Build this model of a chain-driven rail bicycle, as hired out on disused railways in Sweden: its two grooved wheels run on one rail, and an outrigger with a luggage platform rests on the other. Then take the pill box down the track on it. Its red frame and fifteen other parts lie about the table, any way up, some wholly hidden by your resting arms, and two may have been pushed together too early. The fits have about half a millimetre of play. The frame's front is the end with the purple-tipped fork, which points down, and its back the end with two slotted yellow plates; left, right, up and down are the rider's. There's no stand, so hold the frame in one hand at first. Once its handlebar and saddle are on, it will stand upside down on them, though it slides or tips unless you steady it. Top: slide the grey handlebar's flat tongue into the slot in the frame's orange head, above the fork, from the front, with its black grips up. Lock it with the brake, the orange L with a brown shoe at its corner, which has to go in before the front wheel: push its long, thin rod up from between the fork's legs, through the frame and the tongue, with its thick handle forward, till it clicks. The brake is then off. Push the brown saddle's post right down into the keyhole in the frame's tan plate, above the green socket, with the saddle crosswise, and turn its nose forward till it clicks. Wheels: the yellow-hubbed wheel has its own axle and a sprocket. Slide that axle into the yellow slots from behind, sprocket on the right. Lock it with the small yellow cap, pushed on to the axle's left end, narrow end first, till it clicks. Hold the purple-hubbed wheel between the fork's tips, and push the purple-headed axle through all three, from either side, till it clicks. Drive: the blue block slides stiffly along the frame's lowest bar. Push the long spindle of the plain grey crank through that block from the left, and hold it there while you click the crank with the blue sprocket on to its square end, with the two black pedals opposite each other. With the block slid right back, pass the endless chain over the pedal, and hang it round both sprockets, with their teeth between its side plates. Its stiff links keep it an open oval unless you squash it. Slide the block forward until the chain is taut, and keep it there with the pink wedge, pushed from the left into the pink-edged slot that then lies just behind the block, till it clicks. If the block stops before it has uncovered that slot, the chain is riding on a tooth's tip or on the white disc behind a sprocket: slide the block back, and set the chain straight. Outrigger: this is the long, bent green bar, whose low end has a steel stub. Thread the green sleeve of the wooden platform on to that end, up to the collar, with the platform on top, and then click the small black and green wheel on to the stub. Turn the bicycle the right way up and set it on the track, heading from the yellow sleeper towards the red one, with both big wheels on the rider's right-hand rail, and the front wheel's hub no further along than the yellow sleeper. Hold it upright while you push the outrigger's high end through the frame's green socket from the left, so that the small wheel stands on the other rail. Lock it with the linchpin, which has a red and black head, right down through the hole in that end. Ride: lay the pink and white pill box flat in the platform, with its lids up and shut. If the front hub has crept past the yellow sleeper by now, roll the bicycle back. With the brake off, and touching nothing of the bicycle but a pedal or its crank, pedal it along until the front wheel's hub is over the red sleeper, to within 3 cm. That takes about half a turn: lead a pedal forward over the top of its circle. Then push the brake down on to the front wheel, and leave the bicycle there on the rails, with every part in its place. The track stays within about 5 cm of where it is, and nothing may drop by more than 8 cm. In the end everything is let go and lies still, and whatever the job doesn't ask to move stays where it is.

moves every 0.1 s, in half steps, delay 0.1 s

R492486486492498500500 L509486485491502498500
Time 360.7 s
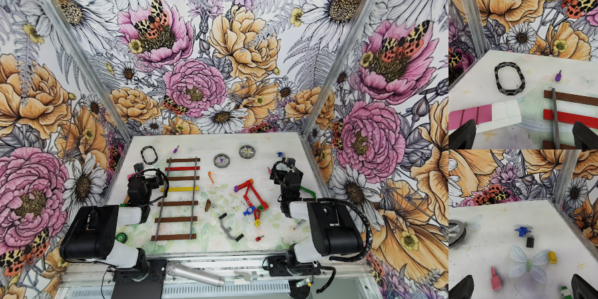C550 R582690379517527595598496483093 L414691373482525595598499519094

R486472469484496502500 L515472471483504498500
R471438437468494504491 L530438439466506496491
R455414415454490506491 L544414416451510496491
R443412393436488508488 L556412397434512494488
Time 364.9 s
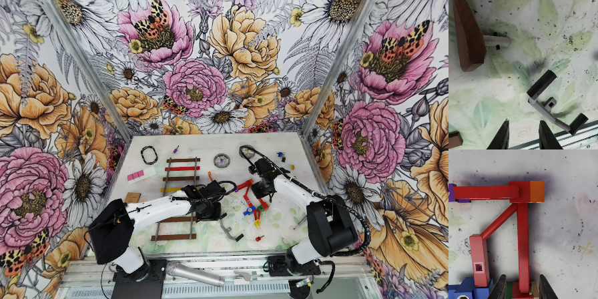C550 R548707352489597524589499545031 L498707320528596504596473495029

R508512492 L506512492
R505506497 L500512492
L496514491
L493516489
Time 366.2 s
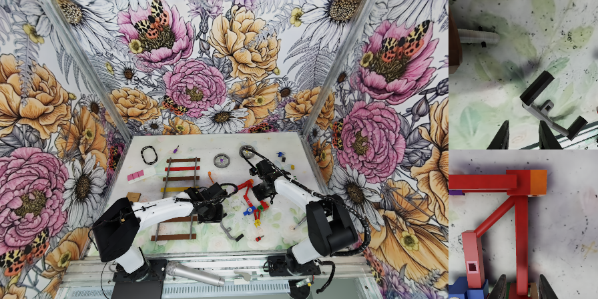C550 R550710350489597522589499546031 L500710319530596502595471495029

R496536507 L514530498498500501500
R492528510 L513524501
R493522512 L512518505
R493518512 L511514503
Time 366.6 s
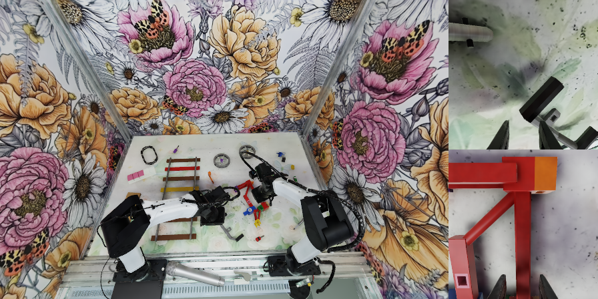C550 R549716350489597521589500546031 L502716318528596500596472495029

R494520510 L509514504
R495514505 L506510500
R495514505 L506512500
R495516505 L506514500
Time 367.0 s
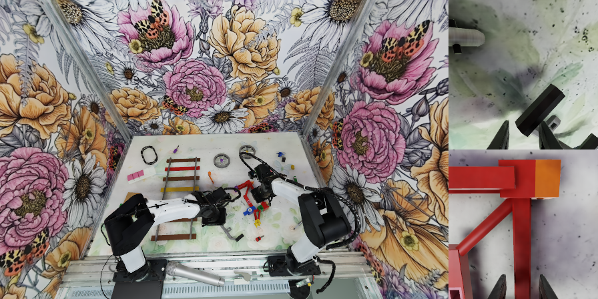C550 R549718351488597522589500547031 L503718318529596501596471495029

R495514505 L504512501
R496512501 L501508502
R496506501
R496504501501500502493 L501500502502500499493
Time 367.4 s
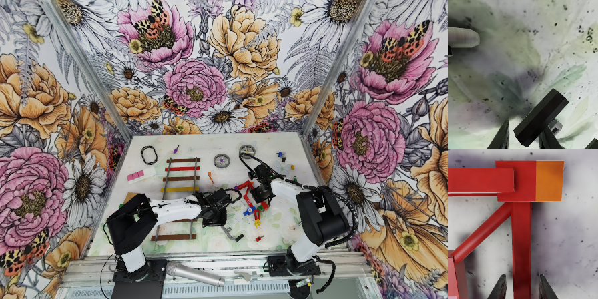C550 R549719352488597522588500547031 L504719318529596501596471495029

R496504499501500502493 L501500502500500500493
R498504499
hold
hold
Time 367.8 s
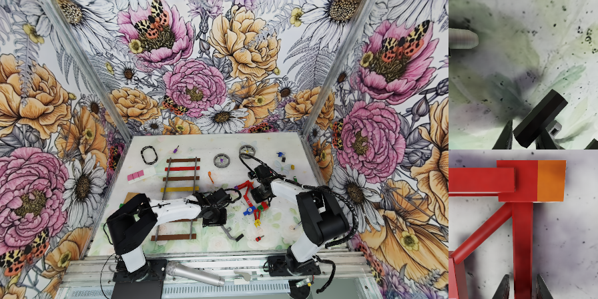C550 R549720352487597522588501547024 L504719318529596501596471495022

hold
R498500501498500501475 L501498502500500500478
R500500500498500501475 L501498502500500500478
R500500500498500501488 L498500501500500500490
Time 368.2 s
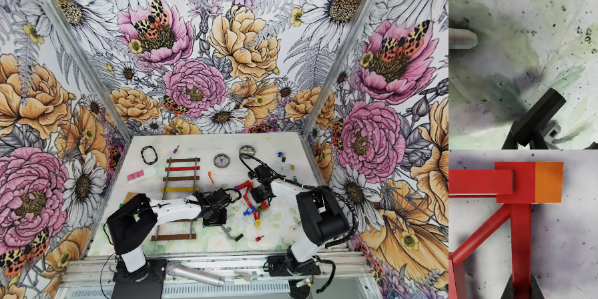C550 R549720352487597523588501547013 L504719318529596501595471495011

R499500498498500501487 L498498501500500500490
R500500500498500501487 L498498501500500500490
hold
hold
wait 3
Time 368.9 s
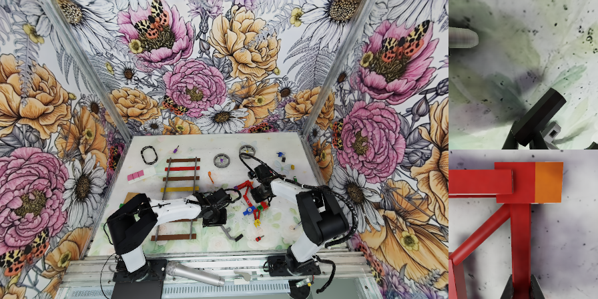C550 R548720352487597522588501547013 L504719318529596500596471495011

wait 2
R501490498 L500488500
R501480498 L500478500
R501460496501496498490 L498454501498502499490
R499440498504494499490 L496432501495504497490
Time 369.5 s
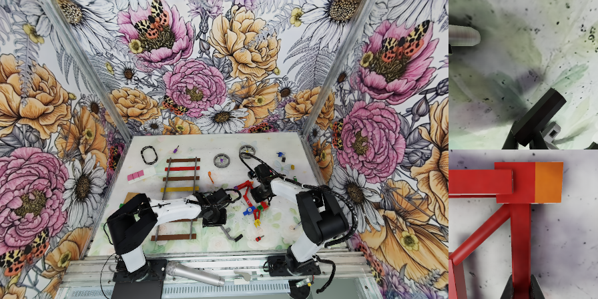C550 R548719352487597521588502547014 L503719318528596499596472495011

R493424496516478498490 L489402507479510485491
R485410498527462499490 L478382510465514476491
R478406493539442498490 L461378510449516464491
R474412486542430495490 L456380497438520454491
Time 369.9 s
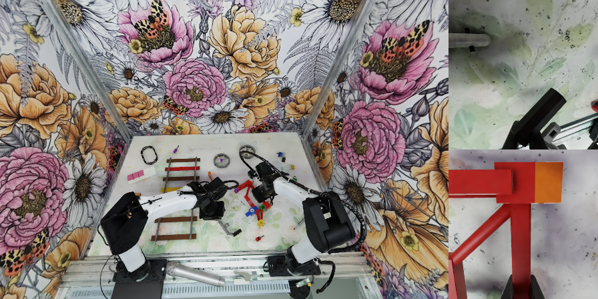C550 R549712350487597522584499554014 L501707321533594489594466497011

R471424475546420492490 L458388490439518439491
R473434468545416490490 L468394490442514428490
R473438468546416488490 L482418488454510435491
R472436470550416487490 L496434491463506444491
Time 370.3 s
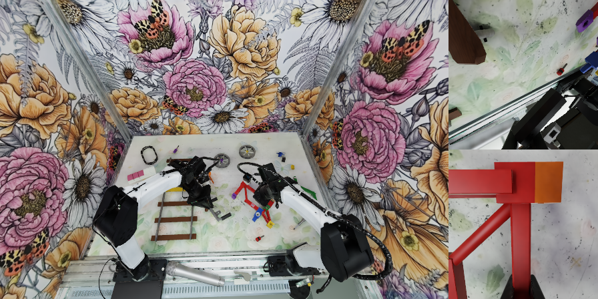C550 R546701345480592533559485579013 L492692327556576467582443507011

R466436474554416486490 L507450488477506458491
R464438474556418485490 L513462488486504471491
R460440480557422487490 L513472488491504482491
R454440483557426489490 L511480493493502487491
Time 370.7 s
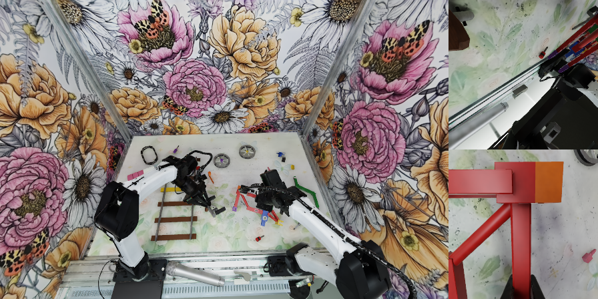C550 R543694339471586541523464591014 L492688326566563459572431511011

R454440489554434492490 L509482496493500489491
R453440494554440494490 L508484498494500491491
R456442499551450497490 L506488498494500493491
R460444498549454500490 L504492499
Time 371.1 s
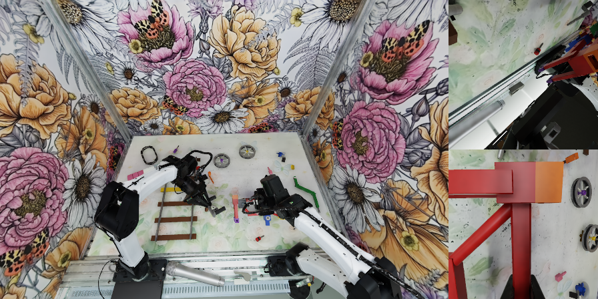C550 R538689335463581546491448585013 L492686325568559457569429512011

R459446502546460501490
R456450505544464503490
R444458508541468506490
R439464512539472508490
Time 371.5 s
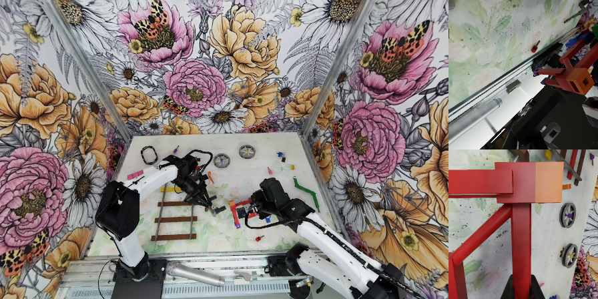C550 R534686332456576548473438574013 L493685325569558456568428513011

R444466515535480509490
R452464521532488510490
R467464525528494511490
R478462526526498512490
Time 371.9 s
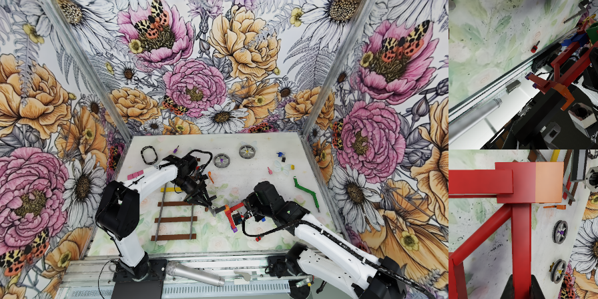C550 R527686331451574547464434566014 L493685325569557456568428513011

R484464525523500510490
R485464522521502511490
R487466522521502511490
R487466520521502511490
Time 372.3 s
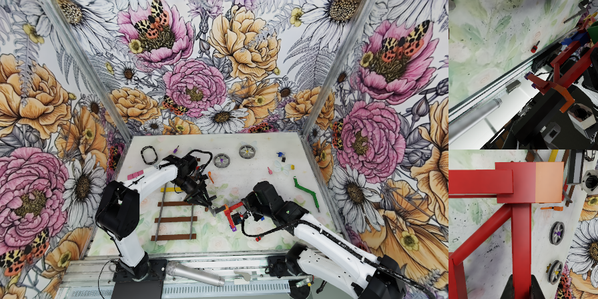C550 R527686331450572548463433564014 L493685325569557456568428513011

R486466518519500510490
R488468516515500511490
R489474515513500509490
R494482510508500506490
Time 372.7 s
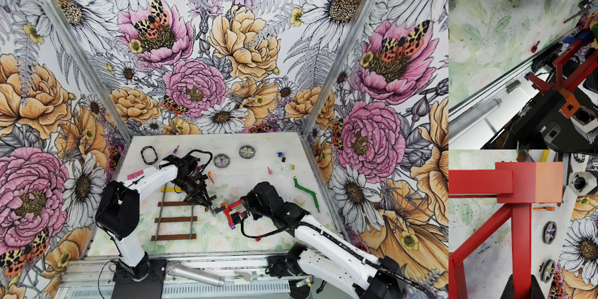C550 R525684333448568552465428560014 L493685325569557456568428513011

R497492505
hold
hold
hold
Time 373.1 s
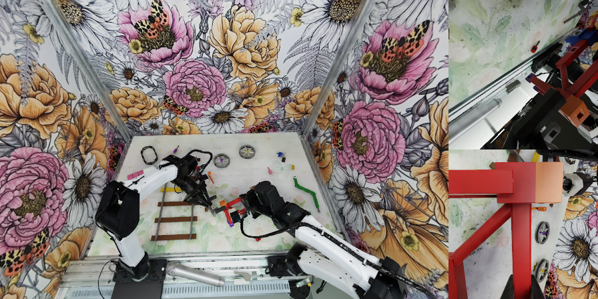C550 R524682334447565554467425558014 L493685325569557456568428513011

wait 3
L499502504502500499491
L498502509503502497491
L497502511503504497491
L497502511503506497491
L500500506
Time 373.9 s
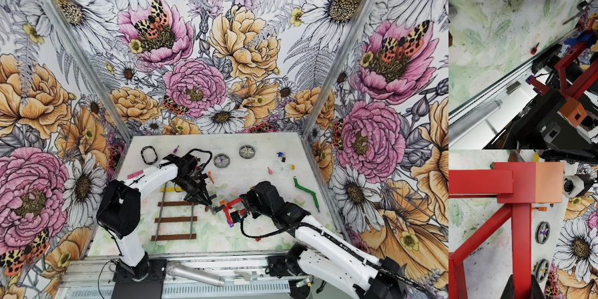C550 R524682334447565554467425558014 L493685327570557457568427512011

L502498501
L506498498
L510498499
L508500498
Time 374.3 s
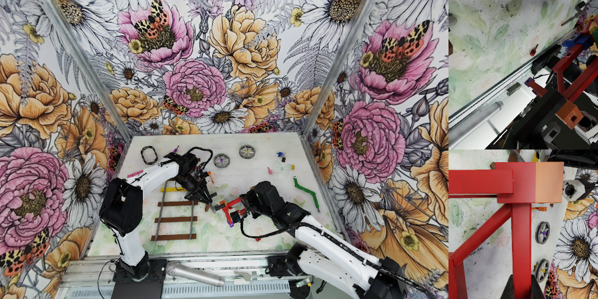C550 R524682334447565554467425558014 L493685328570557457567427511011

L505500497
L502500493
L502498493
L502498493
L502500493
L502500493
L502500493
L501498496
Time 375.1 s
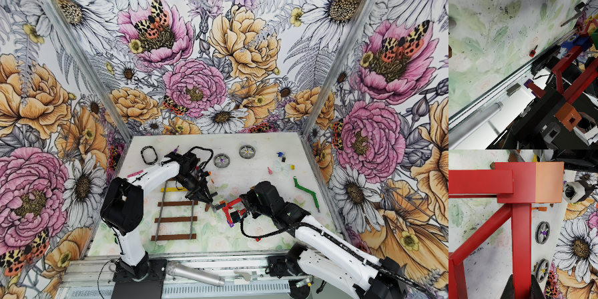C550 R524682334447565554467425558014 L494685329569557457567427510011

hold
hold
hold
hold
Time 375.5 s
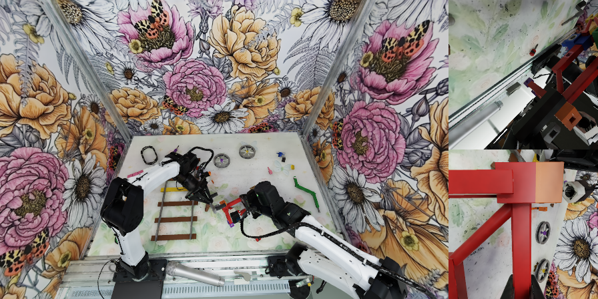C550 R525682334447565554467426558014 L494685328569557456568427511011

L501500498
L503500497
L503502495
L503502495
L504502499
L504502499
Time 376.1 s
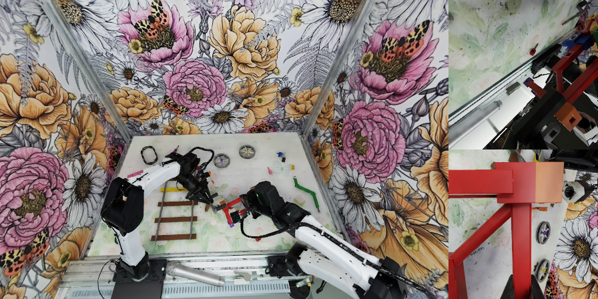C550 R525682334447566554467426558014 L494685328569557456568427511011

L509500502
L514500505
L512500507
L513500509
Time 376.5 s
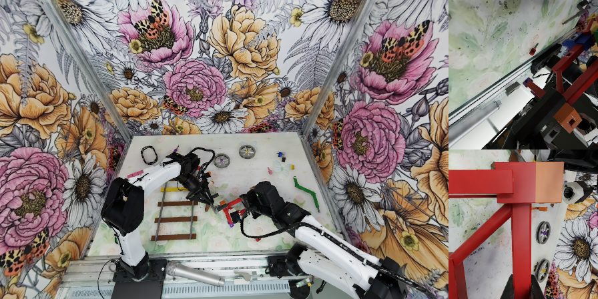C550 R525682334447566554467426558014 L495685328569557455568428512011

L513500511
L511502510
L508502508
L506502507
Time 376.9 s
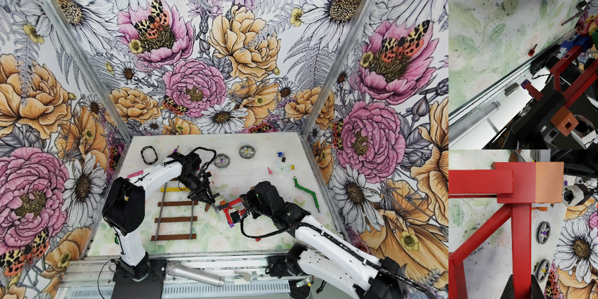C550 R525682334447566554467426558014 L496685328568558455568428512011

L506500507
L506500507
L506500507
L503500503
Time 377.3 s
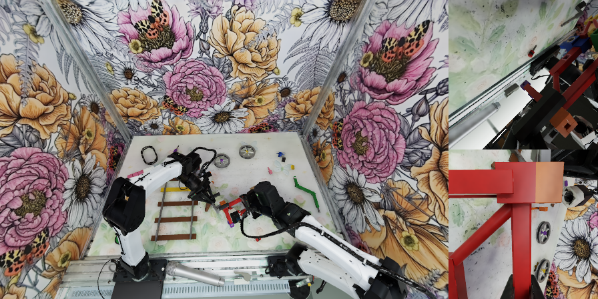C550 R525682334447566554467426558014 L496685329569558456568428511011

hold
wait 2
L505498503
L509498504
L516498506
